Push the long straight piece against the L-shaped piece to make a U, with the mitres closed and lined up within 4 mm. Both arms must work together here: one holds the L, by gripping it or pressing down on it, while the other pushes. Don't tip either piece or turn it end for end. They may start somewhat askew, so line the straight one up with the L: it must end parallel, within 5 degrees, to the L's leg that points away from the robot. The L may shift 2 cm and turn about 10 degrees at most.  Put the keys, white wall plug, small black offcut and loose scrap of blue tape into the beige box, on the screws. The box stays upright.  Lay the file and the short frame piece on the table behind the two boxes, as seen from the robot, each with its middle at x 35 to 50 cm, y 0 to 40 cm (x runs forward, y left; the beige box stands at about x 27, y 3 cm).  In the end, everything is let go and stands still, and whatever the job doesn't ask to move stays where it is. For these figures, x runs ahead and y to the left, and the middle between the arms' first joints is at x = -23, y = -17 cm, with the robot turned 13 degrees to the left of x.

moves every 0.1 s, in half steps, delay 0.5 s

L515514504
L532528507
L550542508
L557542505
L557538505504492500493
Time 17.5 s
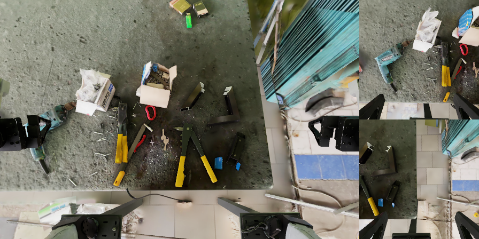C573 R586612286501588547600500499094 L406612287497588548600502502095

L556538507504488500493
L546532510504486500495
L548536509502486499492
L550538508502486499492
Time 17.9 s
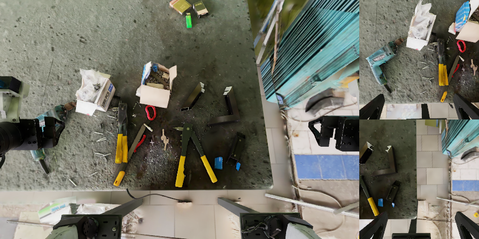C573 R586612286501588547600500499094 L413619288500589545600501498095

L556542507502486499500
L536528506503486501500
L534530506503486501494
L539536508503486501494
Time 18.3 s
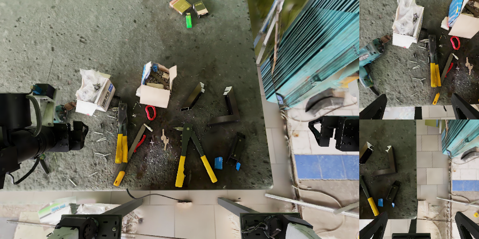C573 R586612286501588547600500499094 L424627288500590544600501498087

L553550506498488501500
L538538507498490501500
L535536510501488502493
L540538510501488502493
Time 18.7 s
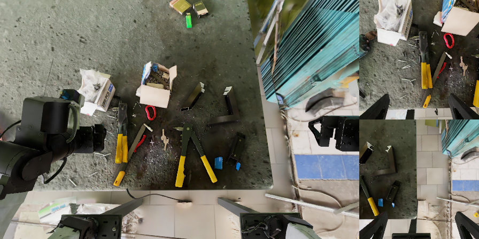C573 R586612286501588547600500499094 L434634288501590543600500499080

L556550507499490503495
L540538506499492503500
L536538507501490502493
L541538508501488502494
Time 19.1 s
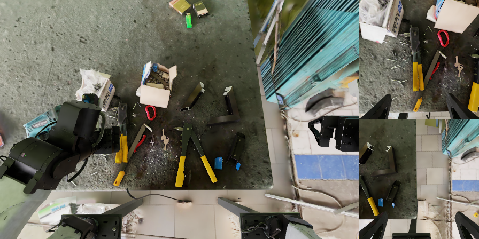C573 R586612286501588547600500499094 L443641288500591541600499500075

L553550506499490503500
L539540504499492503500
L536540506499490503493
L540540506501490502493
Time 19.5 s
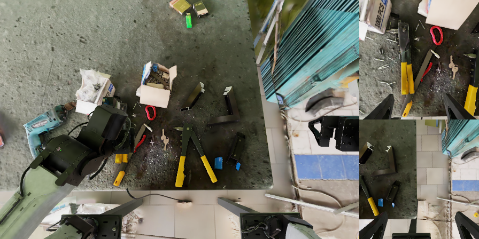C573 R586612286501588547600500499094 L452648288500592539600499501068

L555550505499490503495
L541538503499492503500
L538536507499490503493
L543536511501490502493
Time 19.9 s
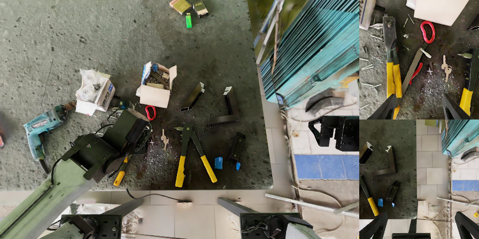C573 R586612286501588547600500499094 L461654288500593538600499502062

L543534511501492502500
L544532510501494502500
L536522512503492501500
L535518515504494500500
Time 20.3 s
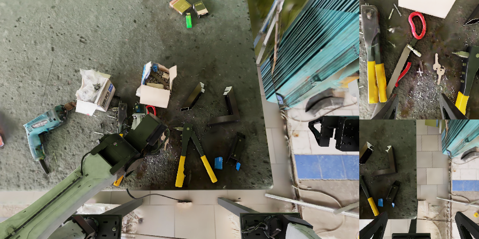C573 R586612286501588547600500499094 L469662287500594535600499503056

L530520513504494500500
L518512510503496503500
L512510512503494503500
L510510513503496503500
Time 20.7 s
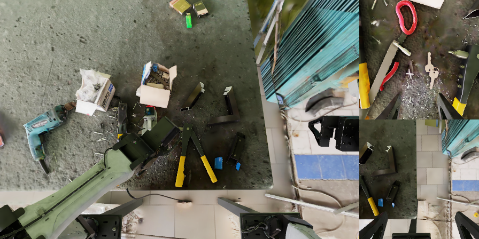C573 R586612286501588547600500499094 L476669287499594533600500505051

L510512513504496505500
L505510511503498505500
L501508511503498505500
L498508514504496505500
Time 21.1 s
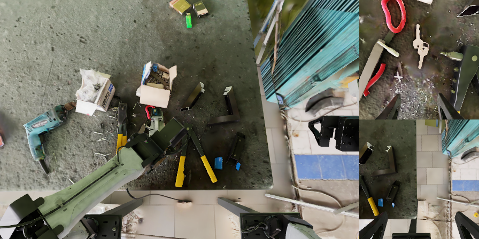C573 R586612286501588547600500499094 L480673288500594533600498506051

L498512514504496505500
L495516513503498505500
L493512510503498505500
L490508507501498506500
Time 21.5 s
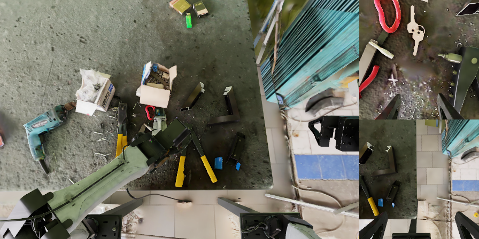C573 R586612286501588547600500499094 L482676289500594533600498506051

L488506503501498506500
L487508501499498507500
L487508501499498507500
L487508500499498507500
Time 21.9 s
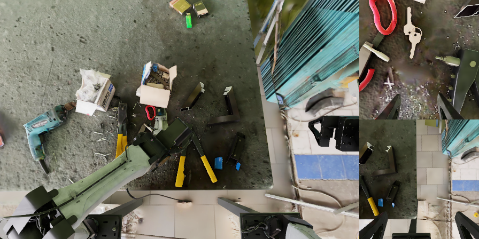C573 R586612286501588547600500499094 L483677290501594534600497506051

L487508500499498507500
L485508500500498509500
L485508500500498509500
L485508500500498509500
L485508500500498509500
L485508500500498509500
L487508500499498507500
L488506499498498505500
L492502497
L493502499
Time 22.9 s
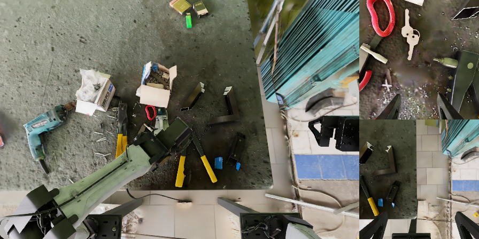C573 R586612286501588547600500499094 L484677291501594535600496506051

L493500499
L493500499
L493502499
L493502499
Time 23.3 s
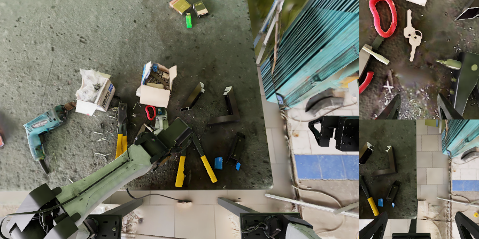C573 R586612286501588547600500499094 L483678291499594535600498507051

L493502499
L493500499
L493500499
L493500499
L495500498
L495500498
L493490510
L492480521
L490474551499496503500
L491472570501496502500
L494480562
L492490550497498503495
L493494538496500502495
L497494537
L495500531
L500504524497502499500
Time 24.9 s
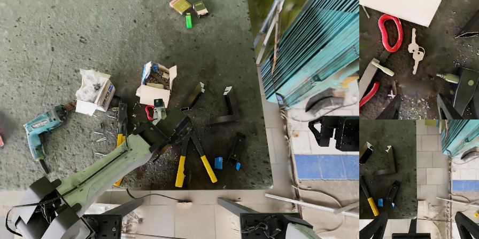C573 R586612286501588547600500499094 L482675299498593536599498511051

L503506521
L507504515
L505504511
L507504510
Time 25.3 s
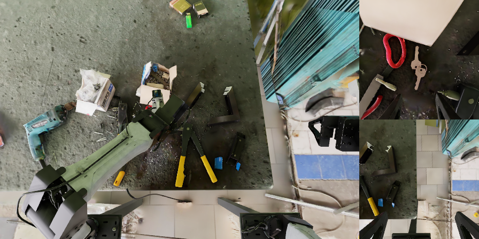C573 R586612286501588547600500499094 L480675306495594535599500513047

L507508510
L507512510
L507508510
L506504508
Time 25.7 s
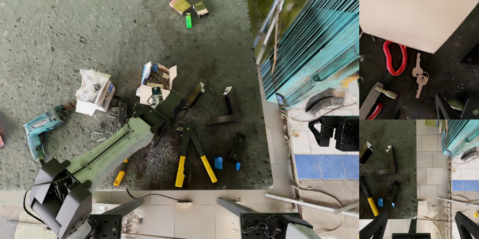C573 R586612286501588547600500499094 L479677308494594534599501513047

L508500507
L507500506
L506500504
L508500503
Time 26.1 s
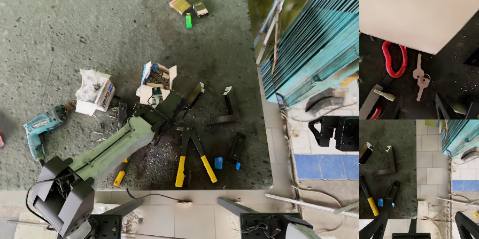C573 R586612286501588547600500499094 L479678309494594534599502513047

L508500503
L506500504
L506500504
L506500504
L508500503
L508500503
L506500504
L505500502
L506510508499500498500
L507520515498498496500
L505520515
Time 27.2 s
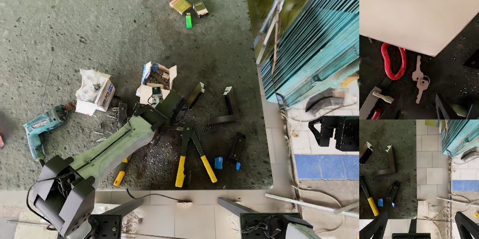C573 R586612286501588547600500499094 L479678309494594534599501513047

L506516517
L508508518502498495500
L513508518504500494500
L511506515502500495500
L510506513
L509506514
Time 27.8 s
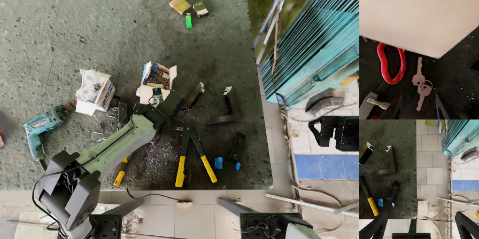C573 R586612286501588547600500499094 L479682310493594532599503514047

L509510514
L508510512
L508504512
L509498509
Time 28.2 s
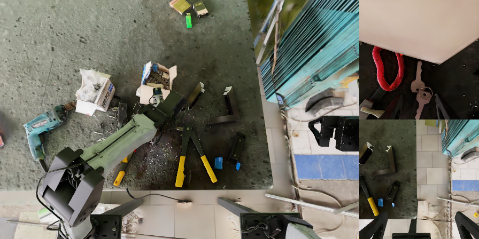C573 R586612286501588547600500499094 L479685311493594533599502514047

L508496507
L507496506
L507496506
L507496506
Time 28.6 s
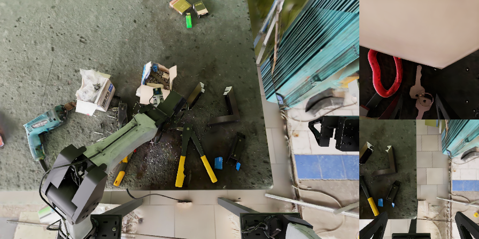C573 R586612286501588547600500499094 L479687312493594533599502515047

L507498506
L507496506
L507496506
L506496504
L506496504
L506496504
L506496504
L506496504501502497495
